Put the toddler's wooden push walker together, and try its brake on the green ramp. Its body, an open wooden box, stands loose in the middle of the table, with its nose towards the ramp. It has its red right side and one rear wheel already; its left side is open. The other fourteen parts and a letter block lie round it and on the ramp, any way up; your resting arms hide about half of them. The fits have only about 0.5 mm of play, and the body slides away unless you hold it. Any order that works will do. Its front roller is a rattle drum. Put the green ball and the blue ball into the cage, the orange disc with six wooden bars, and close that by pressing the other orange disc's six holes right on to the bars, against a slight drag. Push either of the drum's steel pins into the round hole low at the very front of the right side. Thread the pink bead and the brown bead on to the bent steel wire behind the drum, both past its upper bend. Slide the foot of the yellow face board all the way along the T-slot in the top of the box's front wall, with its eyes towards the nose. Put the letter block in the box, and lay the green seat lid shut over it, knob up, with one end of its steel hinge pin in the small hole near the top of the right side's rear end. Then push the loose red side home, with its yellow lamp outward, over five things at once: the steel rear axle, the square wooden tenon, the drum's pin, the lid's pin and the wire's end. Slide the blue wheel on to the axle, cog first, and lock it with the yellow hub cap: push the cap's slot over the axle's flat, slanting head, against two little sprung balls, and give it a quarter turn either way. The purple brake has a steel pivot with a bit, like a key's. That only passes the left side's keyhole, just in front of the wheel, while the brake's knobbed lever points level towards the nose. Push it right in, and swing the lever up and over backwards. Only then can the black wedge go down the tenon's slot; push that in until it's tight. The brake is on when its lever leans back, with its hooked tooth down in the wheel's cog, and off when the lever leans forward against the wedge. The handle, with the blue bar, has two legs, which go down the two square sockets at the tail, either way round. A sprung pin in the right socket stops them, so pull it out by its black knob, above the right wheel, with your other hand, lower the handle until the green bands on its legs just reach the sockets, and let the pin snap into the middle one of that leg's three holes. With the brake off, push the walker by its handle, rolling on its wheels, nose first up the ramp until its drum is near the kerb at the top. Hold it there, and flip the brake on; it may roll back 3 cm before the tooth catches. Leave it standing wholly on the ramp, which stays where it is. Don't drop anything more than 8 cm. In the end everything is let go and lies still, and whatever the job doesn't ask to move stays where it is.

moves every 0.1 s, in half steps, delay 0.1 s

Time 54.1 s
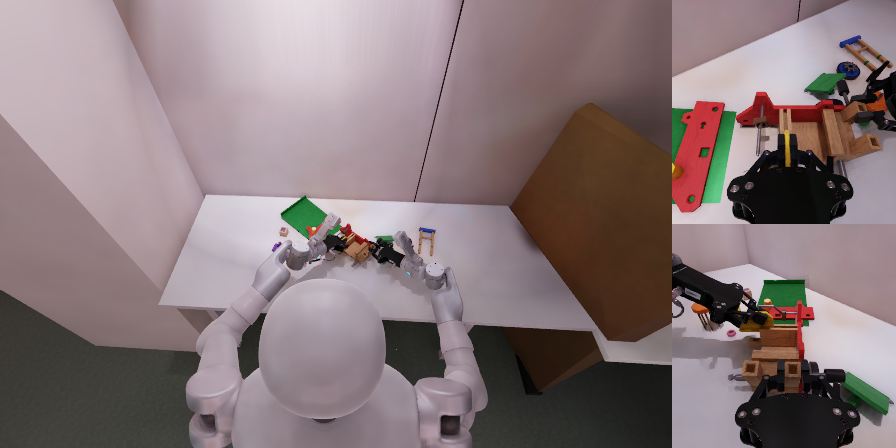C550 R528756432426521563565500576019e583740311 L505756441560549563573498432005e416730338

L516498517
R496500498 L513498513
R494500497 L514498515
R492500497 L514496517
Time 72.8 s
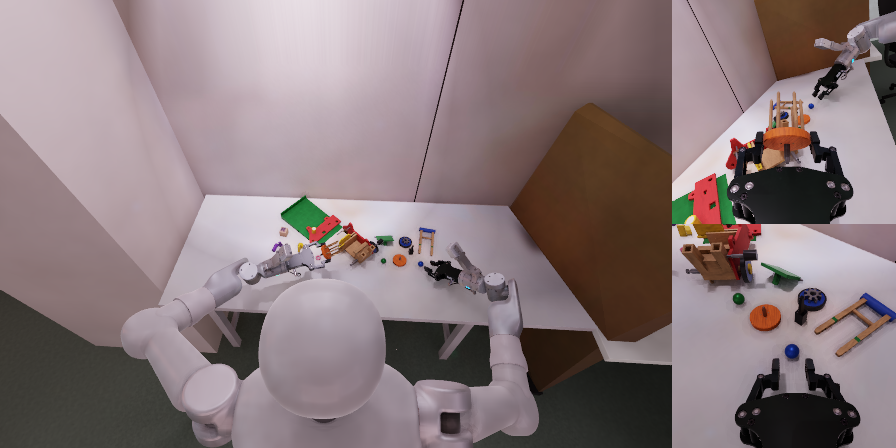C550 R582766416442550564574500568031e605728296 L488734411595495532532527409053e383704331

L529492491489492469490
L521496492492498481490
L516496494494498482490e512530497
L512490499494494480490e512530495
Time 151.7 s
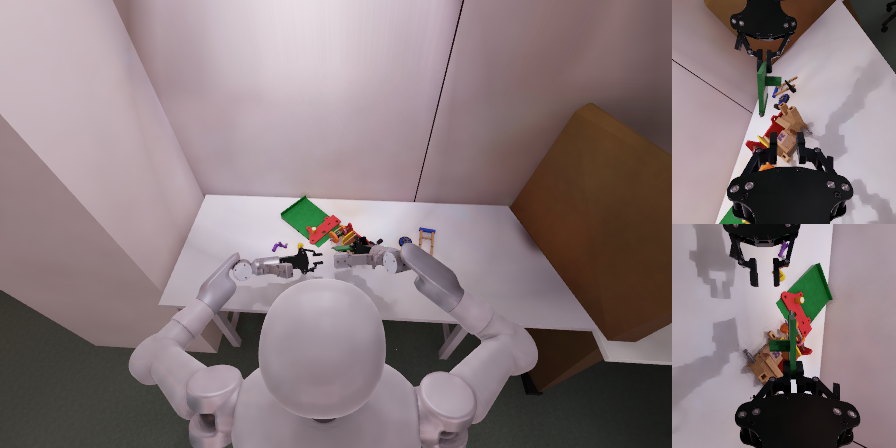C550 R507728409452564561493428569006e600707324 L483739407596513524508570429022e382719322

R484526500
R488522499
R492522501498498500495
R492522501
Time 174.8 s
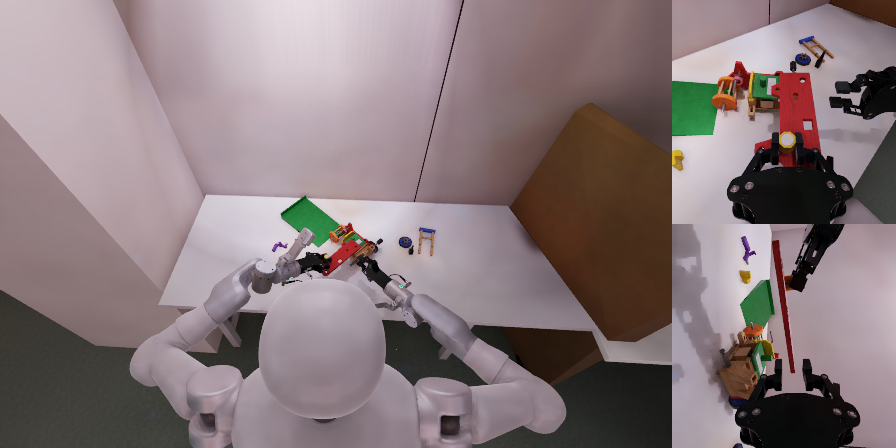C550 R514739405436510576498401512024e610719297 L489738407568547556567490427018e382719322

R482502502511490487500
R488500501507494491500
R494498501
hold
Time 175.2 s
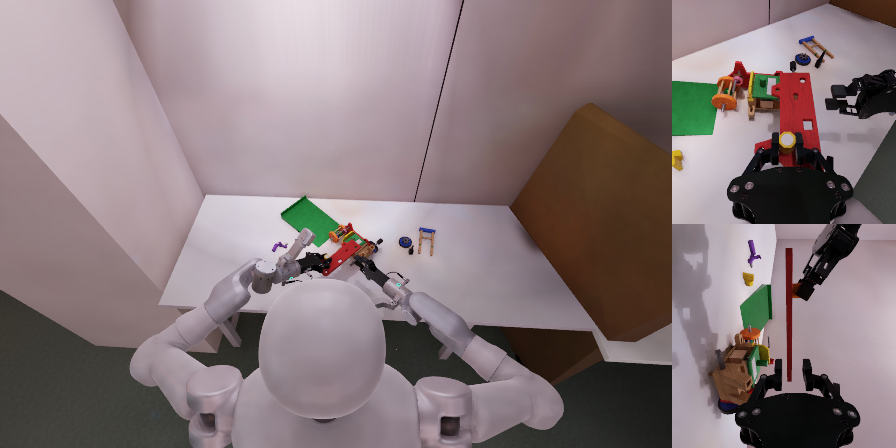C550 R512739406433511574490401505024e609720299 L489738407568547556567490427018e382719322

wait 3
R487506513
R478510522502502502500
R478508524
R482506518
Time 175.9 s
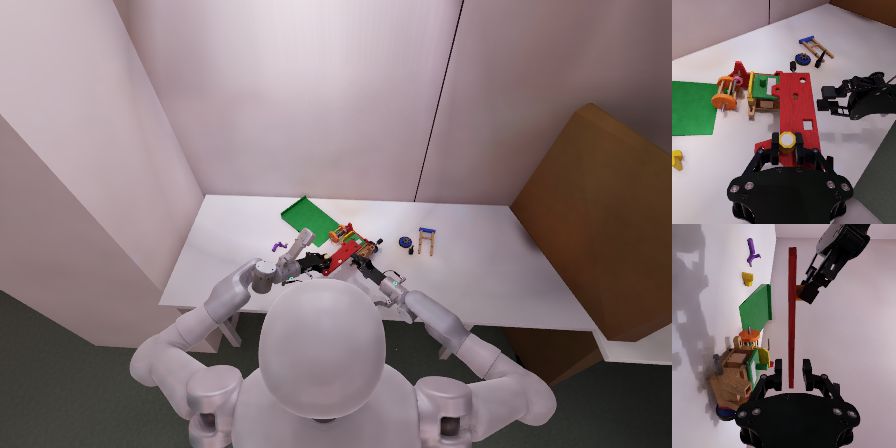C550 R509740408434510574491401505024e607722301 L489738407568547556567490427018e382719322

R486502517
R487500513
R489500511
R489502509
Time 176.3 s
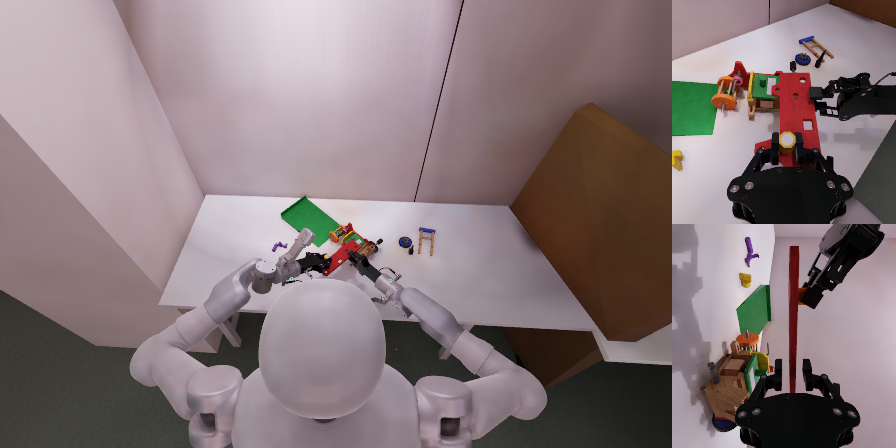C550 R506740412434509574491401504024e604724304 L489738407568547556567490427018e382719322

R491502511
R491500511
R493500509
R496500502
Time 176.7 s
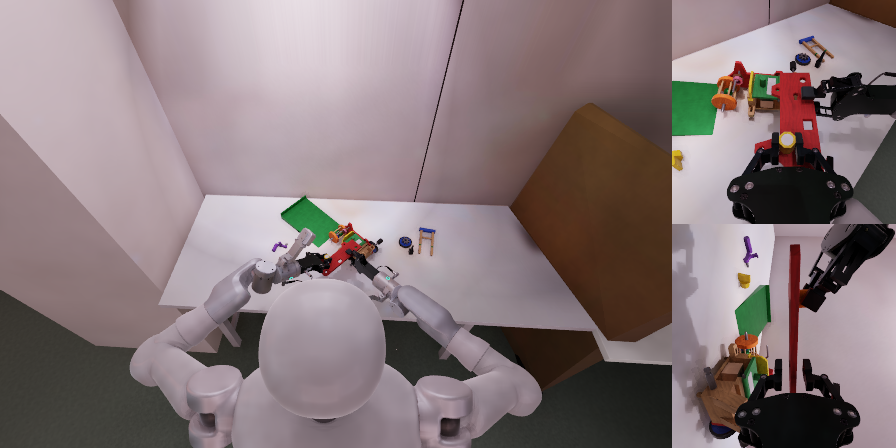C550 R504741414434509574491401504024e603725306 L489738407568547556567490427018e382719322

hold
R500502500500500500476
R500502500500500500476
R500500500500500500487
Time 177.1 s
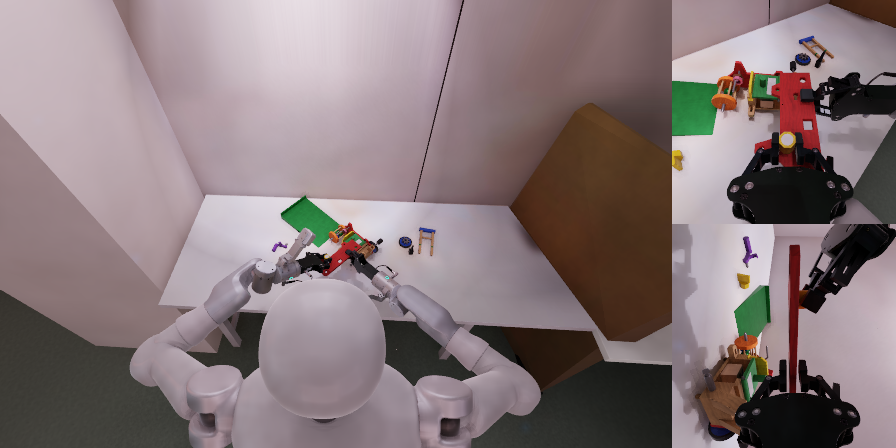C550 R504741414434509574491401504011e602725306 L489738407568547556567490427018e382719322

R500500500500500500494
R500500500500500500494
R500500500500500500494
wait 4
L500500500500500498514
L500500500500500498508
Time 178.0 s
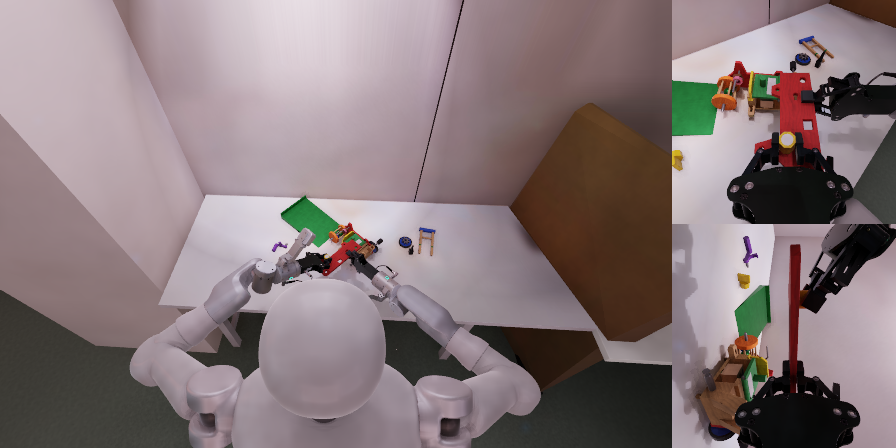C550 R504741414434509574491401504007e602725306 L489738407568546556567490427018e382719322

L500500498500500500505
hold
hold
hold
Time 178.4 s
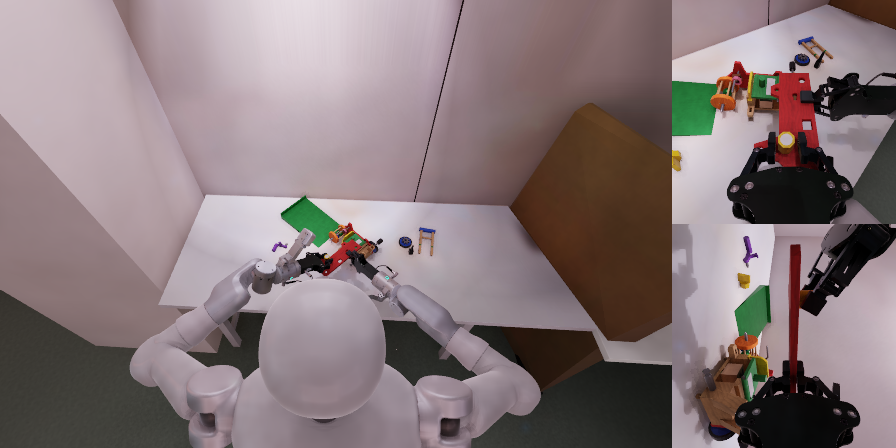C550 R504741414434509574491401504007e602725306 L489738407569546556567490427025e381719321

L487492491
L478486484
L476486482
L485492487
L489494489
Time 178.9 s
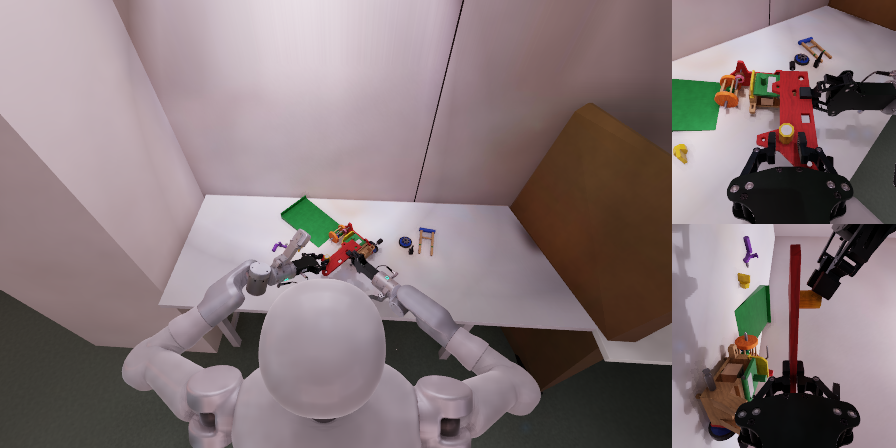C550 R504741414434509574491401504007e602725306 L485736405569546556567490427025e379717318

L489494489
L489494491
L489494491
L491494491
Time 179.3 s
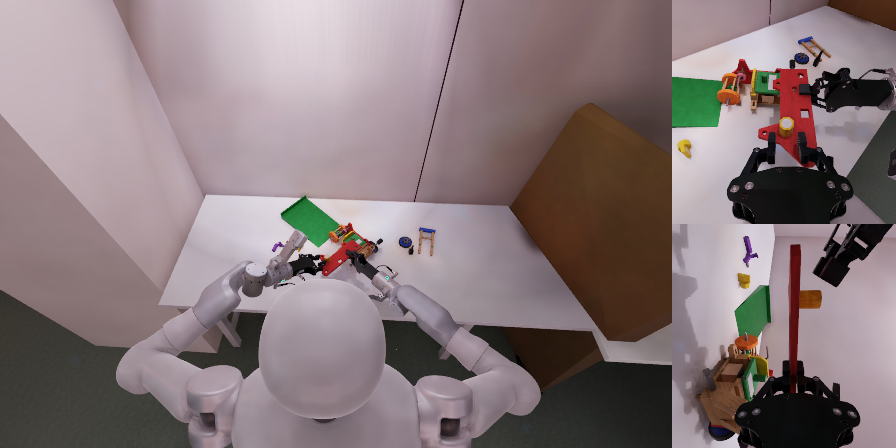C550 R504741414434509574491401504007e602725306 L483735403568546556567490427025e377715316

L491494491
L493496493
L498498496
hold
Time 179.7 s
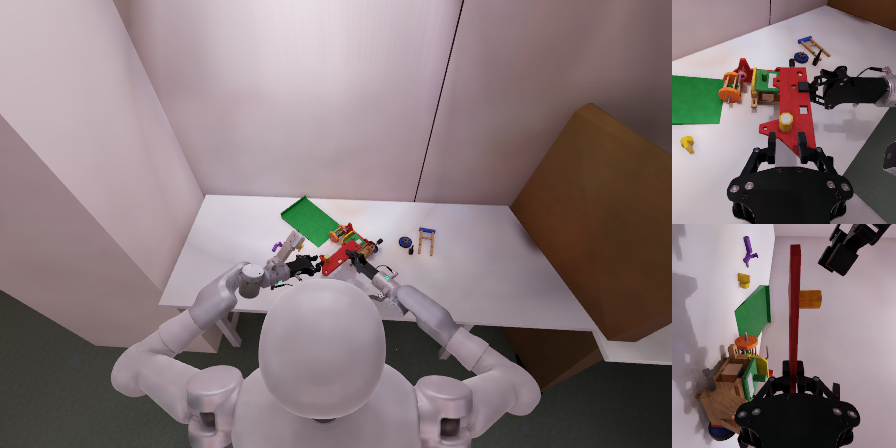C550 R504741414434509574491401504007e602725306 L481734401568546556567490427025e376714315

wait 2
R500496498510504495494 L500500500505506508500
R502492496517506488494 L500500500511512513500
R499492492523508484494 L500498504518518518500
R501488492527510483494 L498500504520520524500
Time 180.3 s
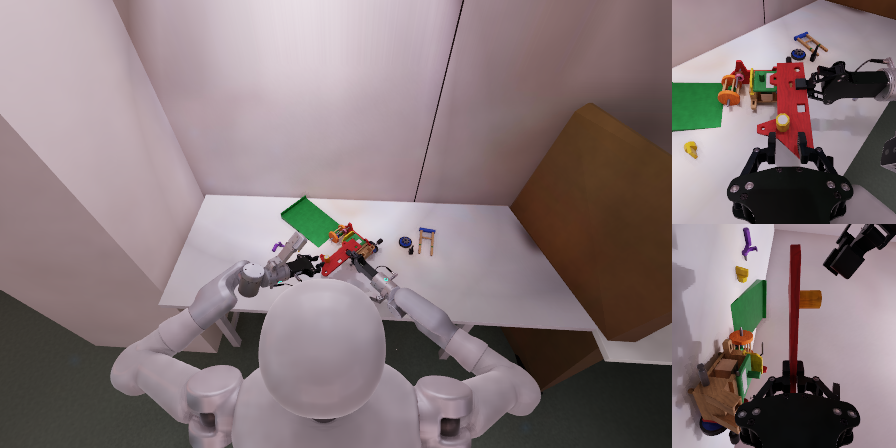C550 R504739414437506577485401496007e602726306 L482734401569547554563498422025e375713316

R499492492523508486494 L497498506522520524500
R499494494517508488494 L497496506522522524500
R500496496509504493494 L497498506520522524500
R498500496 L499496506522522522500
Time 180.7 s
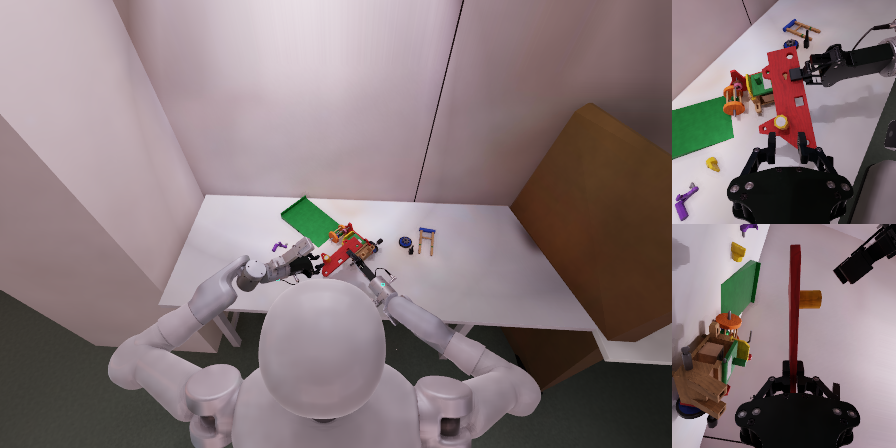C550 R505737413442500582475405483007e602726306 L482734401569551551547521414025e375709318

L499496506522522522500
L497498506520522522500
L499496506522524520500
L499496506522524520500
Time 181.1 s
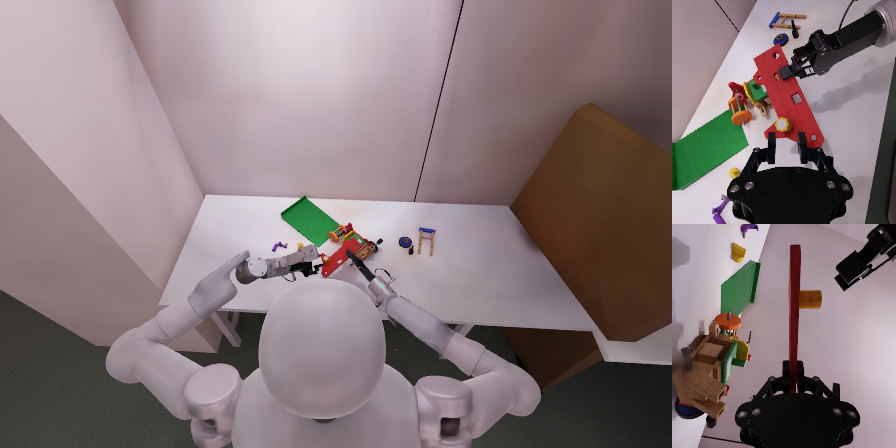C550 R505738412442500582474405482007e602726306 L482734401569555547527541413025e375705320

L498498504522522522500
L499496506522524522500
L502496504520526520504
L501496508522524520500
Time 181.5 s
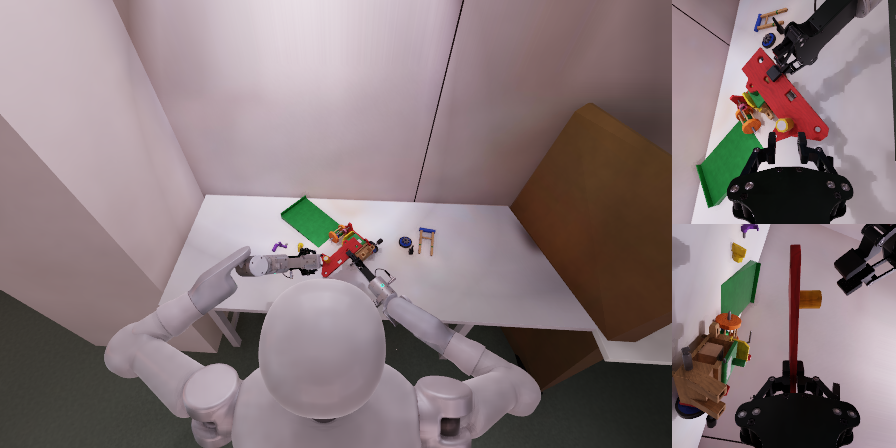C550 R505738412442500582474405482007e602726306 L482734402569558544504557418026e376702322

L501498506522524520500
L500498504522524518500
L500498504522526518500
L500498504520526520500
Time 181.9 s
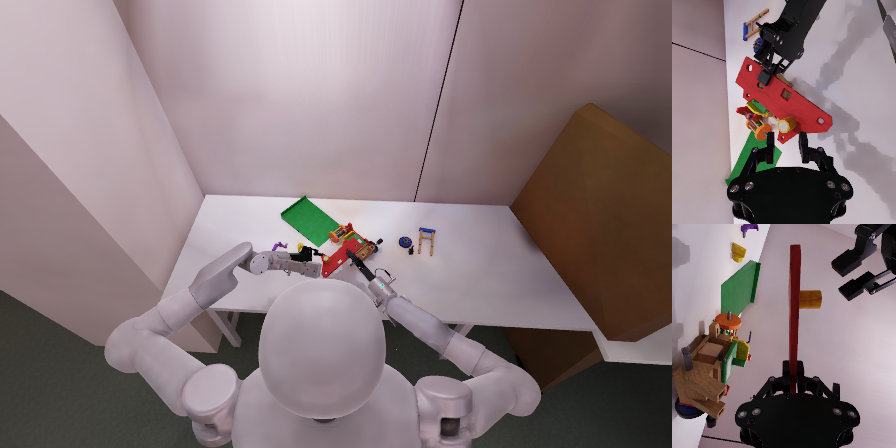C550 R505738412442500582474405482007e602726306 L482733402568561541481568429028e376700325

L501498506520526518500
L501496506522526518500
L499498506522526518500
L500498504522526518500
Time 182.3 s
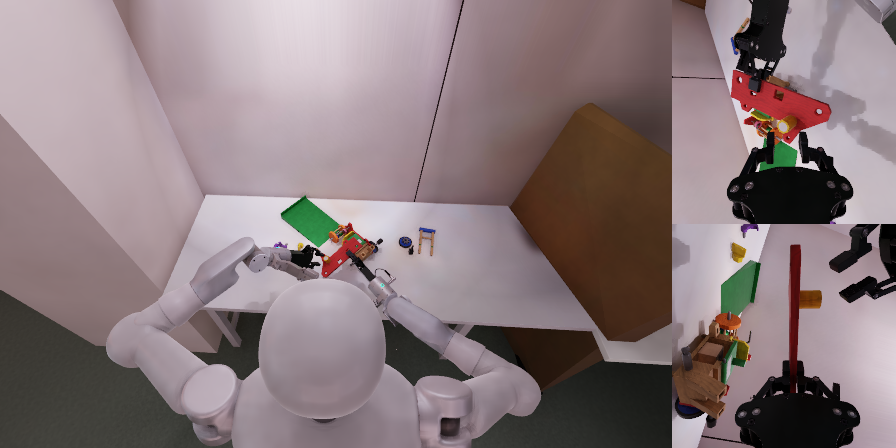C550 R505738412442500582474405482007e602726306 L482733403567564537459574446028e377698327

L501498506520526518500
L500498504520528516500
L501498506522528516500
L499500506522526516500
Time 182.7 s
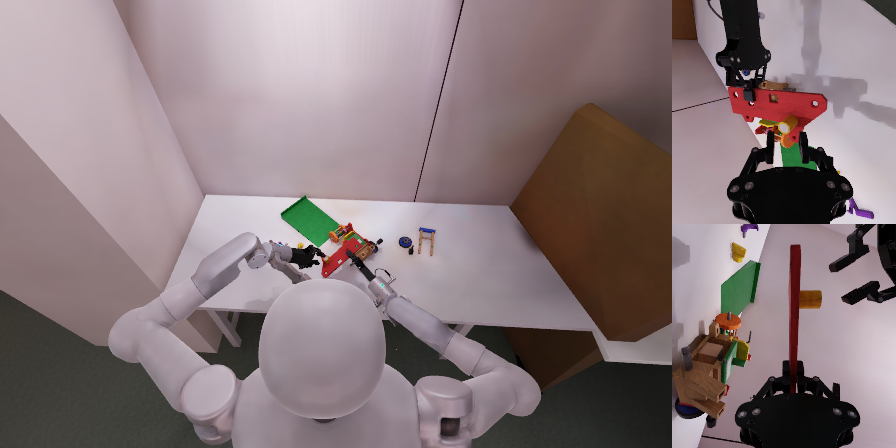C550 R505738412442500582474405482007e602726306 L482733403566567533441574468028e379696329

L502496504520528516505
L500496504520528516505
L501498506522528516500e511502513
L501498506521528514500e511504513
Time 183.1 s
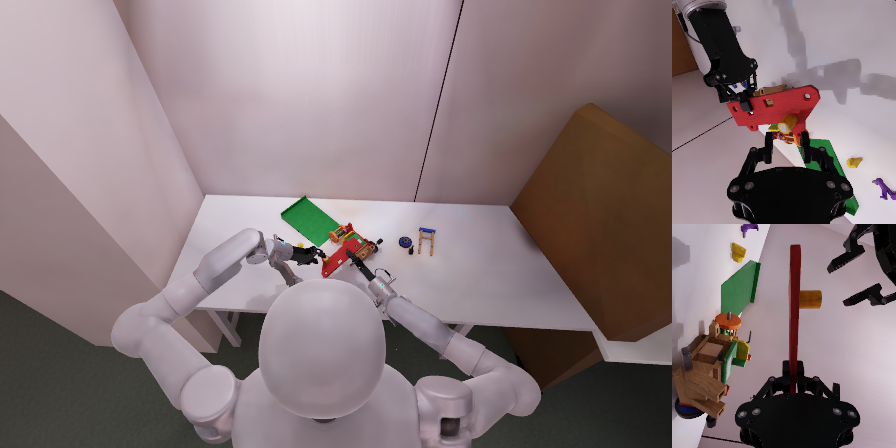C550 R505738412442500582474405482007e602726306 L482733404564570530428569493032e381694331

L502498504519528514500
L502500504519528514500
L503496506519530514500
L500498504519530514500
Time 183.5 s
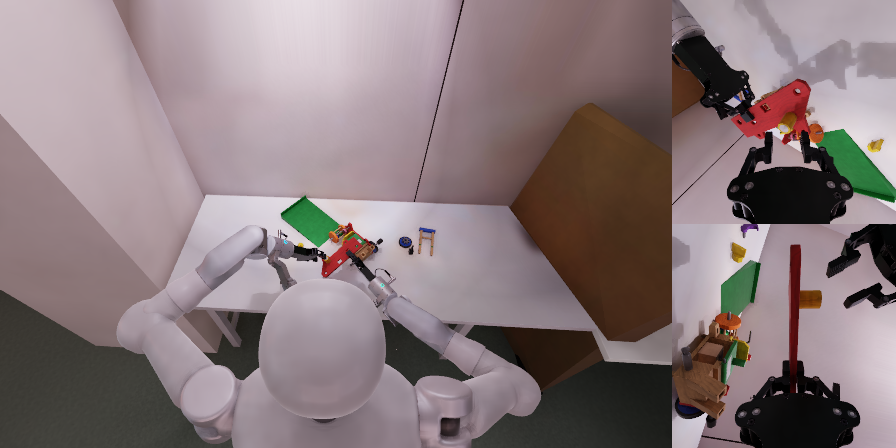C550 R505738412442500582474405482007e602726306 L482733404563573527422560519033e383695333

L503496506519530514500
L502496504519530512500
L503494506519530512500
L500498504519530512500
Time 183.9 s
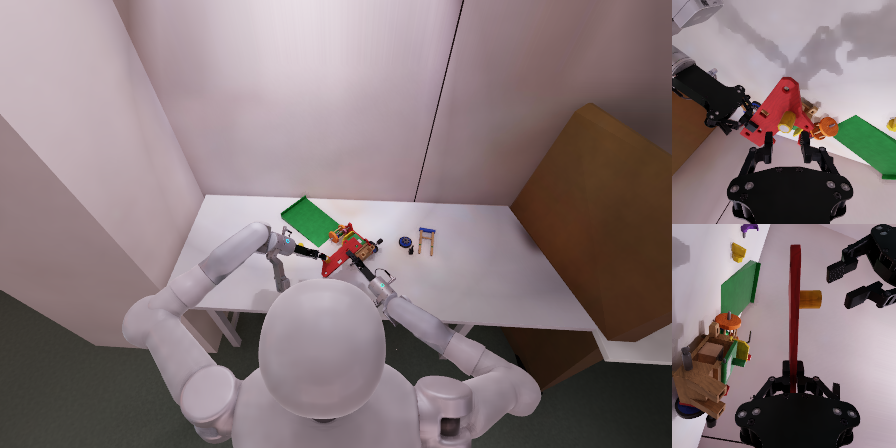C550 R505738412442500582474405482007e602726306 L482733405561576524424547545033e385694336

L504498502517530512500
L502500502517530512500e509486511
L504498502517530510500e507478509
L498498504519530512500
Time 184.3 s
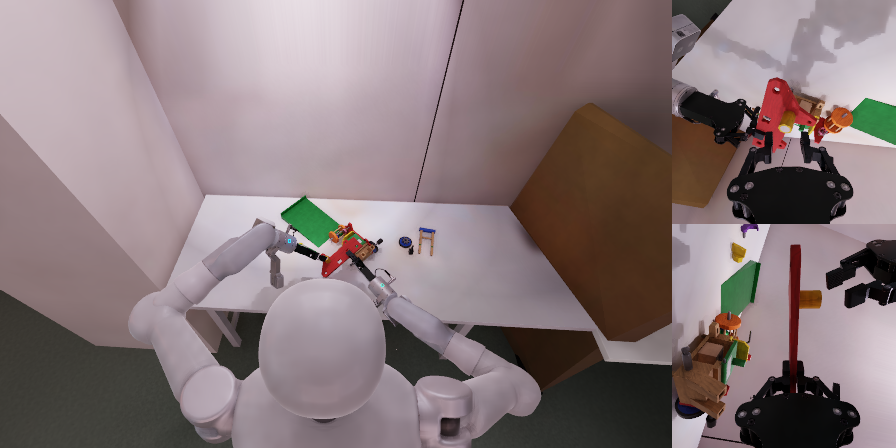C550 R505738412442500582474405482007e602726306 L482733405559578521433533567033e387694338

L500498504519532512500
L502498502517532512500
L502496502517530512500e505438506
L500494504517530510500e504430504
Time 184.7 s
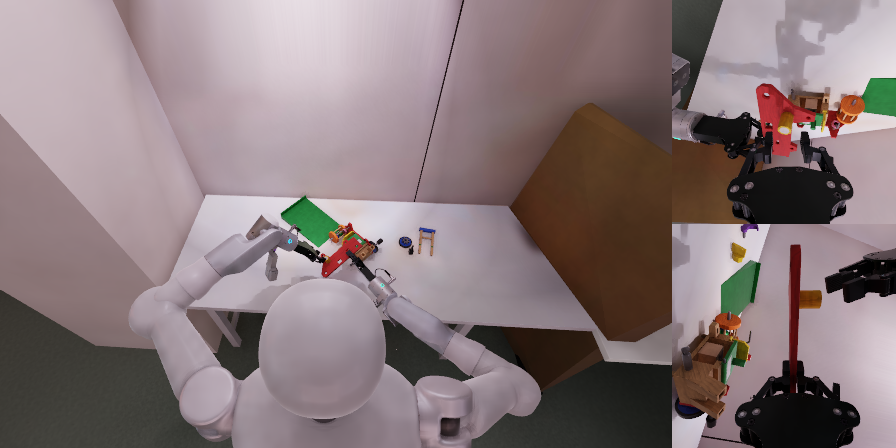C550 R505738412442500582474405482007e602726306 L483733405557580518449518584033e389689340

L493494509519532514500
L497496508519532512500
L500496504519532510500
L498496504517532510500
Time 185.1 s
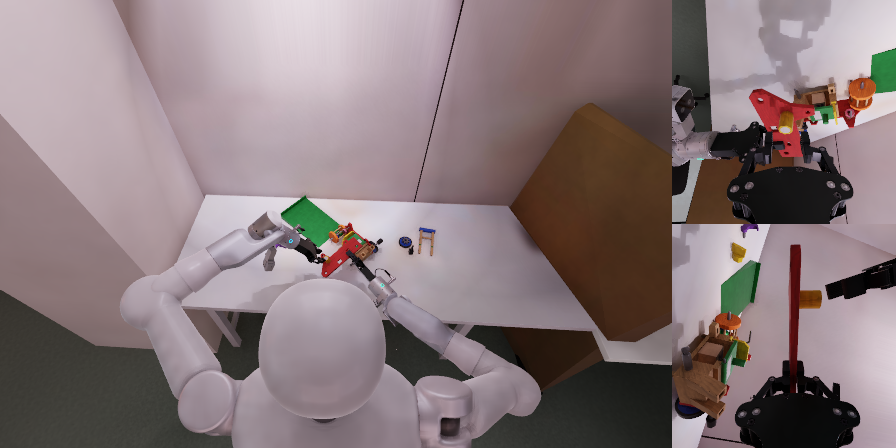C550 R505738412442500582474405482007e602726306 L483733405554582515470502595033e390679341

L498496504517532512500
L499496506519532512500
L500496504517532510500
L498498504517532508500
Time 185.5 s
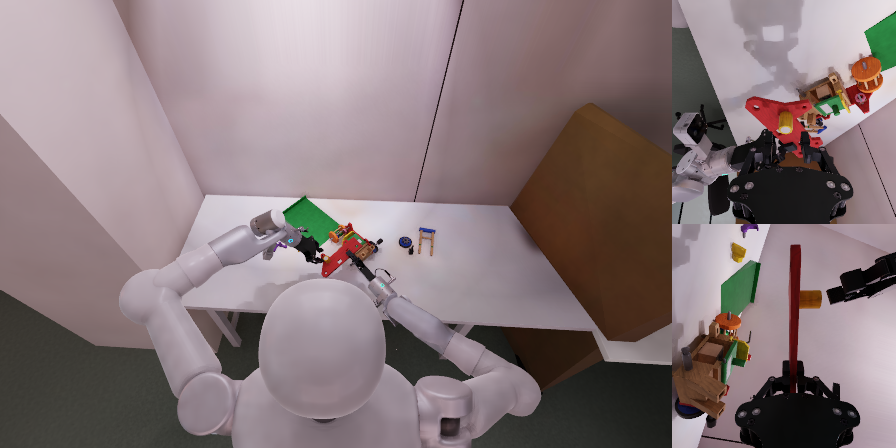C550 R505738412442500582474405482007e602726306 L483733406551585513494488599033e393674341

L499498506515528509500
L498498504511522507500e514464501
L500498504506512503500e512470501
L495496507
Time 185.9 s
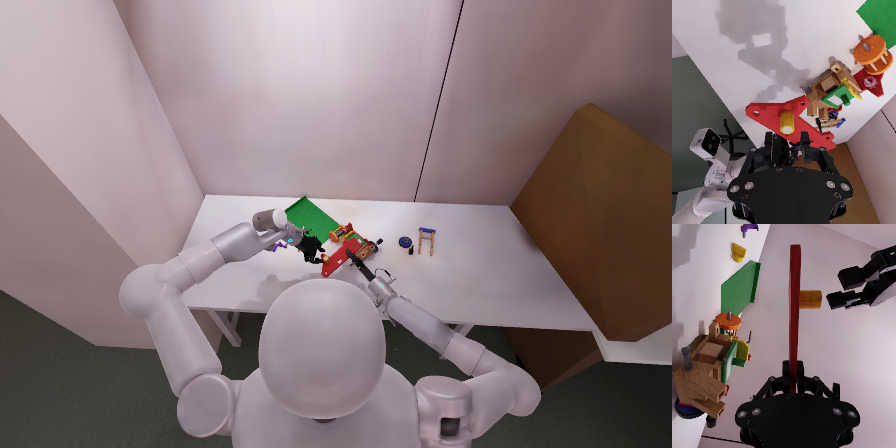C550 R505738412442500582474405482007e602726306 L483733405550586511513480597033e395671342

L498498504
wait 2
L506512503
L514524503
L516530500498498500500
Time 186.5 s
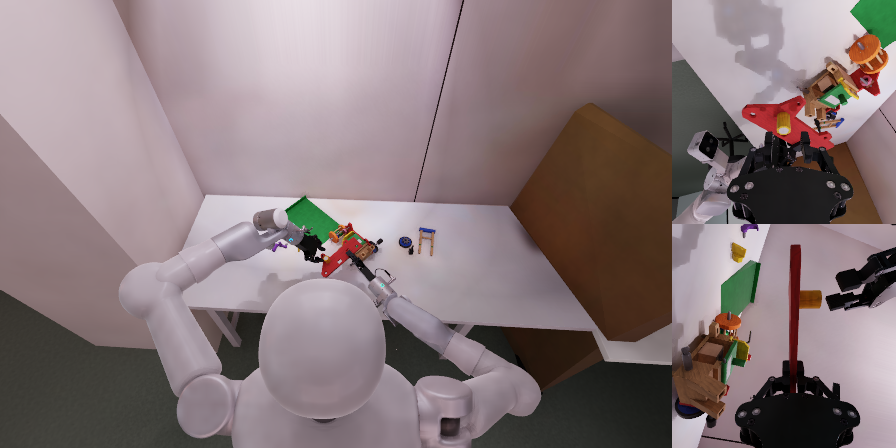C550 R505738412442500582474405482007e602726306 L484733406550586512514479597033e395669342

L510522499
L508518499e510488503
L508516501e512484503
L506512503
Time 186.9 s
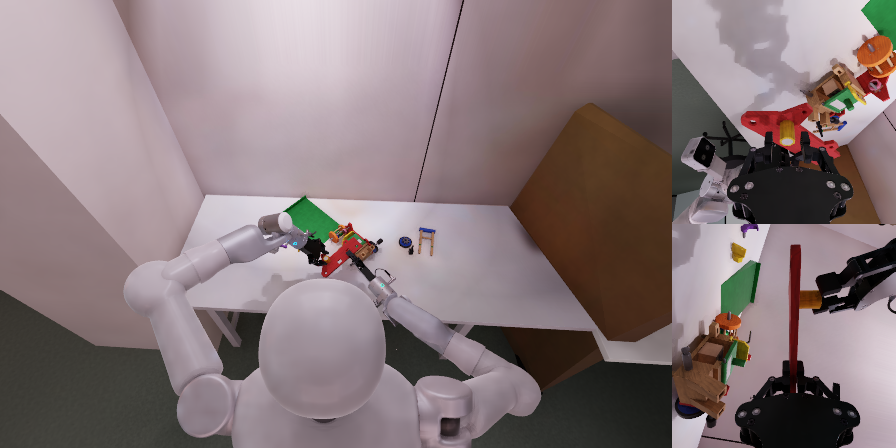C550 R505738412442500582474405482007e602726306 L486738406550586511513480597033e397670344

L506510503
L504508502
L504510500
L506512501
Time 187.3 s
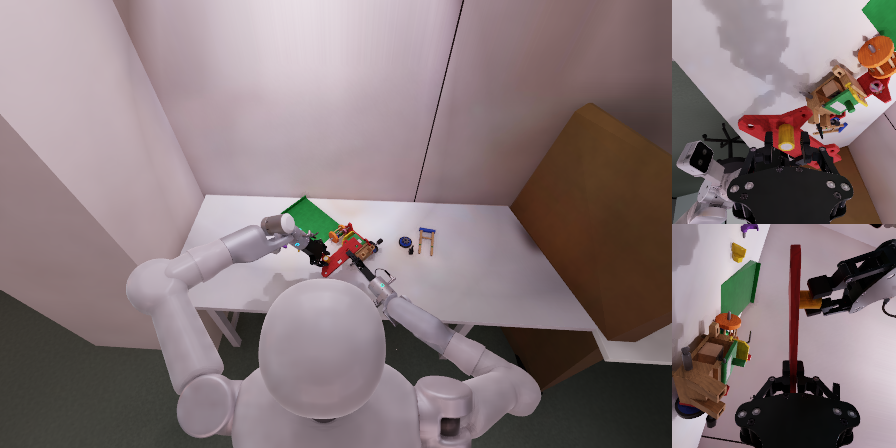C550 R505738412442500582474405482007e602726306 L487739407549586512513479597033e399669344

L504510502
L502506500
L500502500500500500475
L500502500500500500475
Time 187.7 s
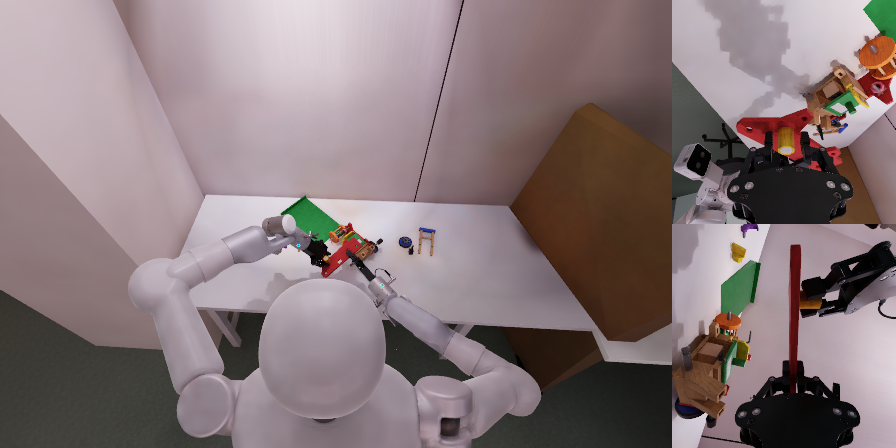C550 R505738412442500582474405482007e602726306 L488740407549586512513479597029e399670345

L500502500500500500483
L500502500500500500491
L500502500500500500491
L500502500500500500491
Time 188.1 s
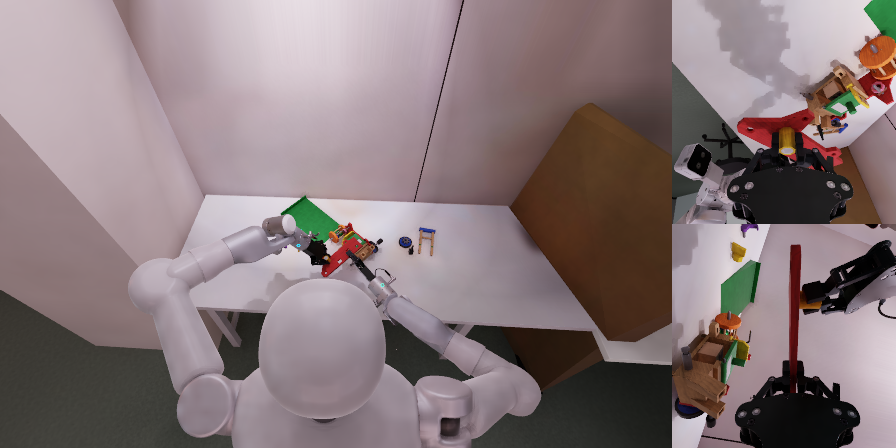C550 R505738412442500582474405482007e602726306 L488741407549586512513479597018e399670345

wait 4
R500500500500500502514
R500500500500500502508
R500500500500500500506
hold
